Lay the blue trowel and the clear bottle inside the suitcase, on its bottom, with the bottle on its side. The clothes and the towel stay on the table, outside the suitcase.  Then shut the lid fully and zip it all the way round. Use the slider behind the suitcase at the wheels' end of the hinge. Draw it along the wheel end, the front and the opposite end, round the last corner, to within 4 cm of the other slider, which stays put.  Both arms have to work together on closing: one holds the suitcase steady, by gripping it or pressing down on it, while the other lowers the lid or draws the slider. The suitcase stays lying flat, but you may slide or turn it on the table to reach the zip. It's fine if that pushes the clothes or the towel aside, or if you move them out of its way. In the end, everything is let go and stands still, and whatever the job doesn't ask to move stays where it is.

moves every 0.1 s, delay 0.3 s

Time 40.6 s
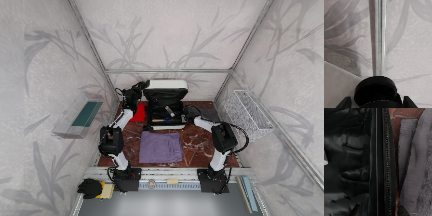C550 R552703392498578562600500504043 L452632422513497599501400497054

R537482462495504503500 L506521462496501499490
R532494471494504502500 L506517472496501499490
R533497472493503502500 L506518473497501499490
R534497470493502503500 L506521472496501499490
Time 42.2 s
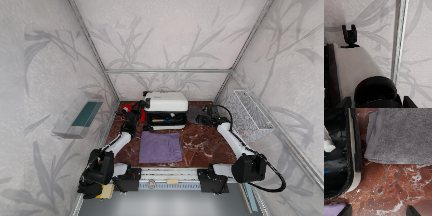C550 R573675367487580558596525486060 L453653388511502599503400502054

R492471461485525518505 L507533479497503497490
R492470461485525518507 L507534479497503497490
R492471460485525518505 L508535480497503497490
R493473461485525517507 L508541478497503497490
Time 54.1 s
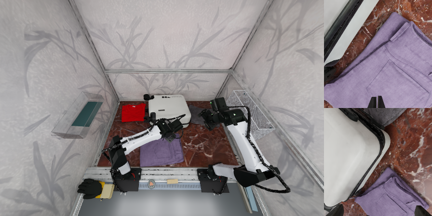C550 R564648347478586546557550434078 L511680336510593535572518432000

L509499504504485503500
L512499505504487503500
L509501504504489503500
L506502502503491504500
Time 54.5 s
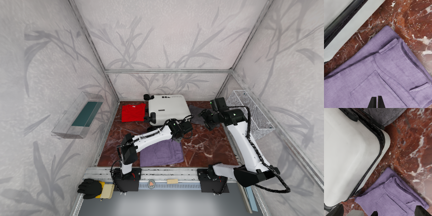C550 R564648347478586546557550434078 L521680336506593537581517445000

L501500501503493504500
L501499502504493503500
L501500502504494504500
L503500502504494503500
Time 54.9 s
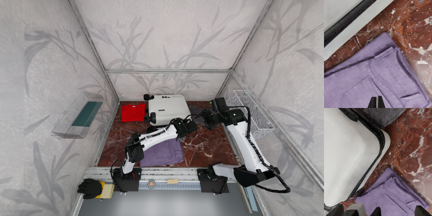C550 R564648347478586546557550434078 L526680337503593538586517452000

L505501503504494503500
L502501502503495504500
L499500502503496504500
L496500501503497504500
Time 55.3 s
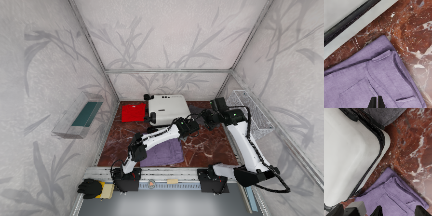C550 R564648347478586546557550434078 L528680337501592538588517455000

L495500500503497504500
L495500501504497504500
L496500501504498504500
L496500501504498503500
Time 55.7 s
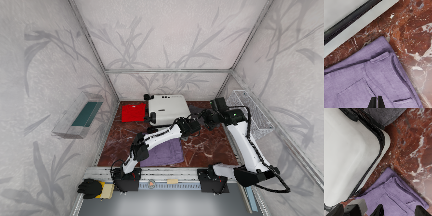C550 R564648347478586546557550434078 L529681338500593538589517457000

L497500501504498503500
L497500501504498503500
L497500501504498503500
L497500501503498503500
L497500501503498503500
L497501501503499503500
L497501501503499503500
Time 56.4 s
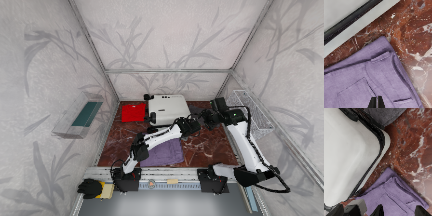C550 R564648347478586546557550434078 L529680338500592538589518458000

L497501501502499503500
L497501500502499503500
L497501500502499503500
L497501501502499503500
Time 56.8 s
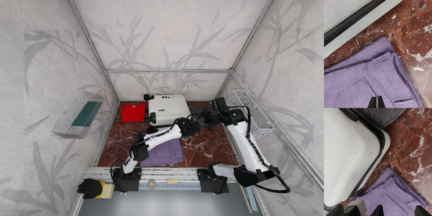C550 R564648347478586546557550434078 L529680338499592539589518458000

L497501501502499503500
L498501501502499503500
L498501501502499503500
L498501501502499502500
L498500501502499502500
L497500500502499502500
L498500501502499502500
L498500501502499502500
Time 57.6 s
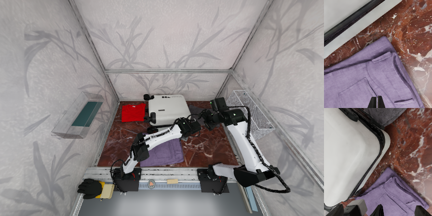C550 R564648347478586546557550434078 L529680338499592539589519458000

L486494504502504504514
L476487508502509505513
L464481511502514506529
L458471516503517504519
L460468517503518502510
L463471515502520502520
L464478513501521503520
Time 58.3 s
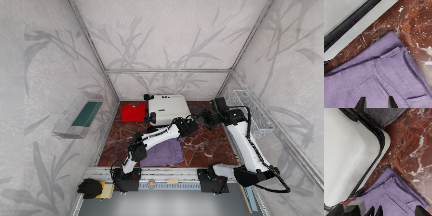C550 R564648347478586546557550434078 L522680339496592539584524452027

L465484511501521504511
L464485511501522504521
L465484511501523503520
L467484511501522502510
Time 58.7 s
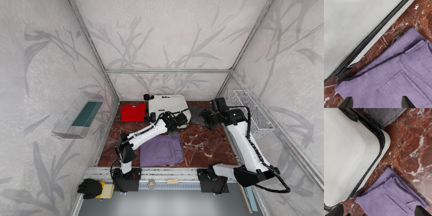C550 R564648347478586546557550434078 L509672345500591540575527440051

L466486512502522502513
L466488512502523502513
L468490511502523502507
L468491512503523502500
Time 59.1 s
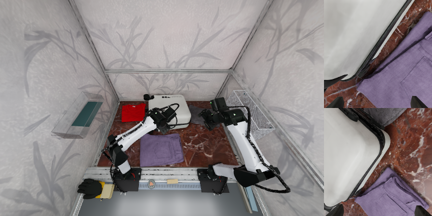C550 R564648347478586546557550434078 L496667349503592540562530428074

L468492512503524502500
L470493511503523502500
L473494511503523501500
L477496510504522501500
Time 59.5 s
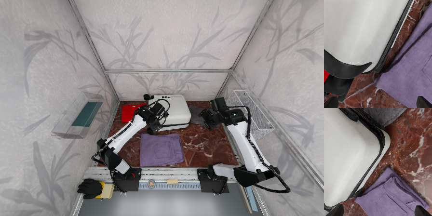C550 R564648347478586546557550434078 L482665353506592539548531418083

L481497509503520500500
L485497508504518499500
L489496507504515498500
L496496504504512498500
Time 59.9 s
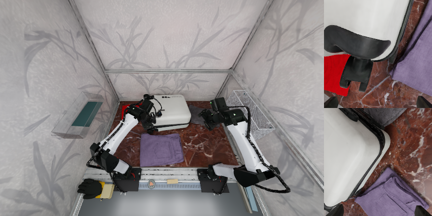C550 R564648347478586546557550434078 L471665357509592538533533412083

L498495503504510498500
L499496503503508497500
L496497504503507497500
L495497504503506497500
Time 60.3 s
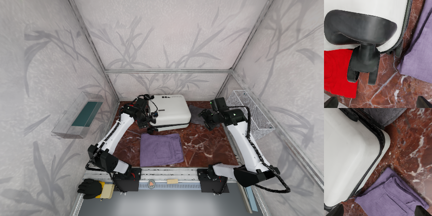C550 R564648347478586546557550434078 L465665359512592537522534409083

L496497504503507497500
L496496504504507497500
L498496503504506497500
L501496502504504497500
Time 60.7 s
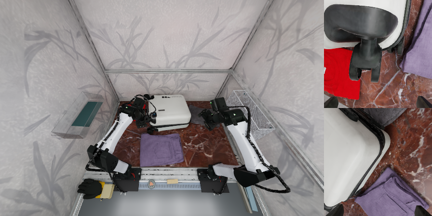C550 R564648347478586546557550434078 L463665360513592536518534408084

L504495502503503497500
L504495502503503497500
L504495502503502497500
L504495502503502497500
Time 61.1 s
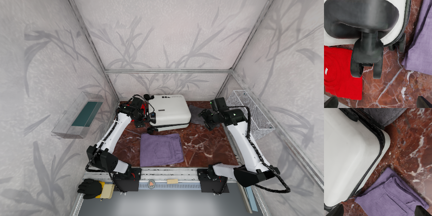C550 R564648347478586546557550434078 L461665361514592536514535407084

L504495502503502497500
L504495502503502497500
L504495502503501497500
L504495502503501496500
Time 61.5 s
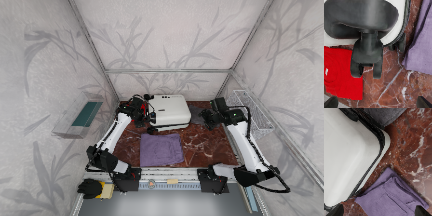C550 R564648347478586546557550434078 L461665361514592536513535407084

L504495502503501496500
L504495502503501496500
L504495502503501497500
L504495502503501497500
L503496501502501497500
L503496501502501497500
L503496501502501497500
L502497501502501498500
L502497501502501498500
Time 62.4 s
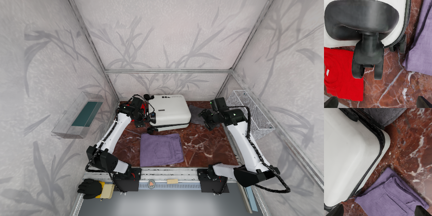C550 R564648347478586546557550434078 L461665361515592537513535407084

L502497501
L502497501502501498500
L502497501
L502497501
L501497501
L501498500
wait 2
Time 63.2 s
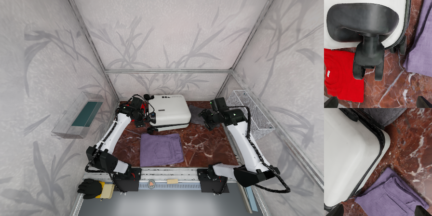C550 R564648347478586546557550434078 L462665361516591538513536408084

hold
L501507504499500499500
L502514507498500499500
L503523512496500498500
L505530517495500498500
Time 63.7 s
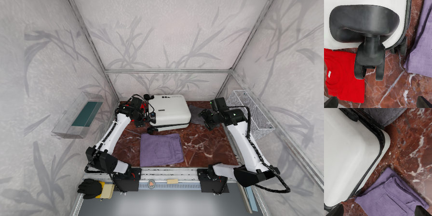C550 R564648347478586546557550434078 L462664361517591538513536408084

L506536521496500498500
L506537521497501499500
L506529519
L505521517
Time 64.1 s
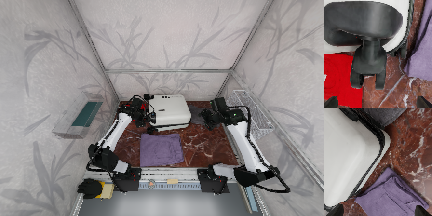C550 R564648347478586546557550434078 L463670364519592536514533407084

L504517512
L502517507
L501514505499500500478
L501509504499500500478
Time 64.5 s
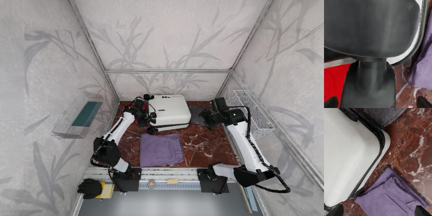C550 R564648347478586546557550434078 L464678368519592534514532406084

L501504504499500500466
L501502502498500500477
L500502500497500500460
L500502497496500501460
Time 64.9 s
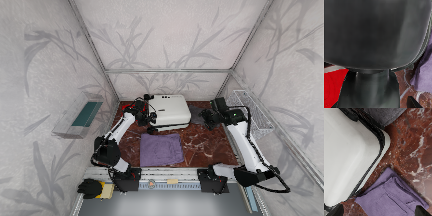C550 R564648347478586546557550434078 L464680369520591536514534407057

L504501488495497500460
L508500479495494500460
L514499467495489499490
L519499456494484498490
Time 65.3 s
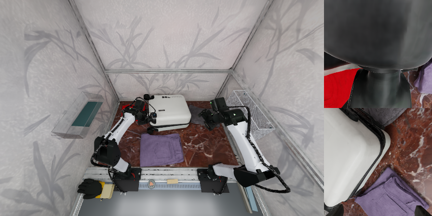C550 R564648347478586546557550434078 L464680370520590537514535407044

L524499451493481497490
L527502446490478495490
L530504449490477493490
L530499456494478494490
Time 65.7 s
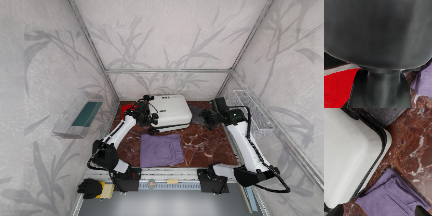C550 R564648347478586546557550434078 L468679365517590541519538409044

L531496460496478495490
L534496461496477494490
L536496464496477493490
L539496468496476492490
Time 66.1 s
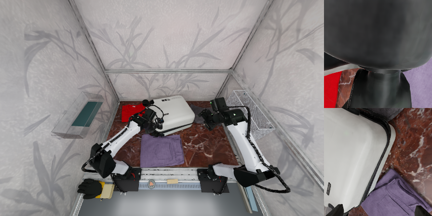C550 R564648347478586546557550434078 L477680352512591539535533412044

L542496475496476492490
L546496480497475492490
L548496485499475492490
L548496489500474492490
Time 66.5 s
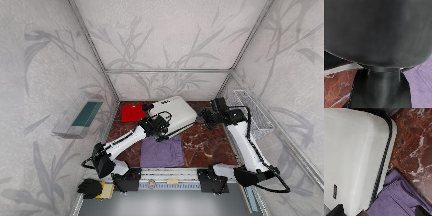C550 R564648347478586546557550434078 L488680342508592540549531418044

L549496494501474492490
L549496497502473492490
L550496501503473492490
L548496504504474492490
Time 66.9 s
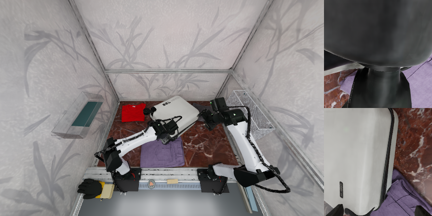C550 R564648347478586546557550434078 L501680335504593537561527426044

L537495506505479492490
L531496508506481493490
L527496510506483494490
L528496511507483494490
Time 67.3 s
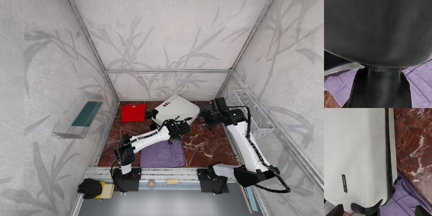C550 R564648347478586546557550434078 L515681334499593536574524438044

L525497512507484494490
L522497512507486494490
L517496511508488495490
L516496511508489496490
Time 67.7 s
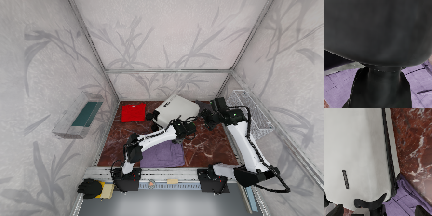C550 R564648347478586546557550434078 L522681334498594535580523445044

L515496512508489496490
L516496513508489496490
L516496513508489496490
L515496512508490496490
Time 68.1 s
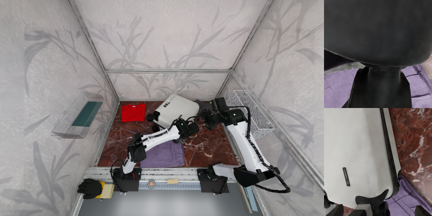C550 R564648347478586546557550434078 L525681334497594535583522449044

L512496511508491496490
L509496511508492497490
L508496510508492497490
L508496510508493497490
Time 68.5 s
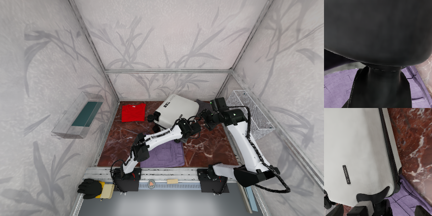C550 R564648347478586546557550434078 L528682334497594535585521452044

L508496510508493497490
L508496510508493497490
L508496510508493497490
L508496510508493497490
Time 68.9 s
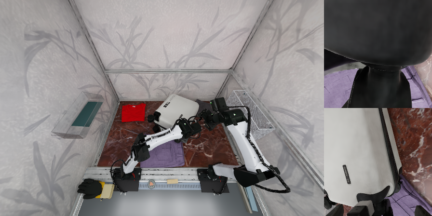C550 R564648347478586546557550434078 L528682334497594535585521452044

L508496510508493497490
L506496511508493497490
L504495510507494497490
L502494510506495497490
L502494509506495497490
L502494509506495497490
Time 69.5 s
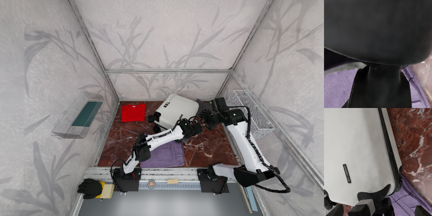C550 R564648347478586546557550434078 L529682335496593536586521454044

L502494509506495497490
L502494509506495497490
L502494509506495497490
L502494508506496498490
L501494508505496498490
L500494507504497498490
L499493506504497499490
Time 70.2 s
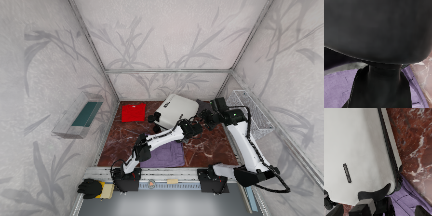C550 R564648347478586546557550434078 L530682335496593537587521455044

L498494506503497499490
L498494505503497499490
L497494505503498499490
L497494505503498499490
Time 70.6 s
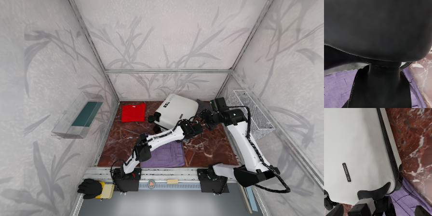C550 R564648347478586546557550434078 L531682335497592538587521456044

L499497502501499500490
L500500500500500500490
L500500500500500500514
L499500500500500500508
L499500500500500500507
L494504494496505505500
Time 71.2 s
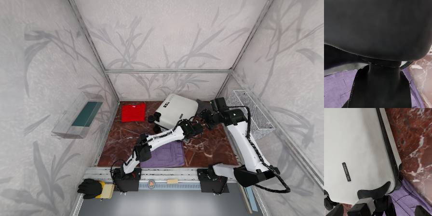C550 R564648347478586546557550434078 L531682336497592539588521457044

L490506490493507508500
L489507488492509509500
L488509487491509509500
L488511486491509510518
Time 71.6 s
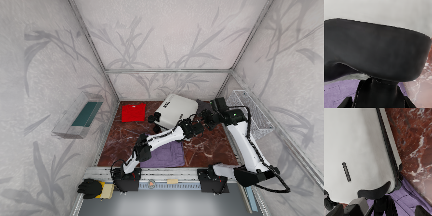C550 R564648347478586546557550434078 L534680339501589545592516465052

L488511486491509510518
L487511486491510510510
L487511486491510511500
L487511486491510511500
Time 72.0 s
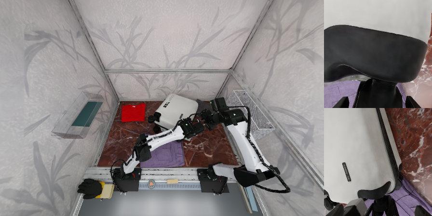C550 R564648347478586546557550434078 L534680339502589546593516466064

L486511485491510511500
L486500480491510511505
L487488475491510511505
L484475477492512511508
